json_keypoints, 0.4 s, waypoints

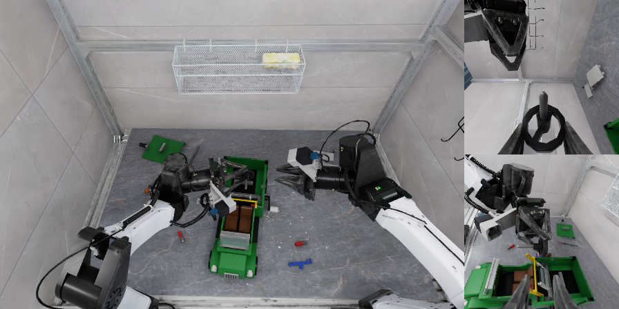R 284 -54 334, 29 91 -29, 95 -24 20, 26. L 319 38 288, 20 -98 -1, -3 0 -100, 41. Camera -111 65 899, 63 0 -78, 0 -100 0
{"right": {"points": [248.8, -163.2, 368.4, 261.7, -48.2, 329.2, 305.4, -59.3, 338.2]}, "left": {"points": [295.4, 155.9, 288.5, 318.0, 38.3, 257.1, 320.1, 38.2, 317.9]}}

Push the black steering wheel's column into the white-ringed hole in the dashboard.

{"right": {"points": [248.8, -163.2, 368.4, 262.0, -48.3, 329.3, 304.9, -59.1, 338.2]}, "left": {"points": [298.4, 139.5, 307.0, 307.0, 19.4, 305.5, 304.1, 20.7, 325.3]}}
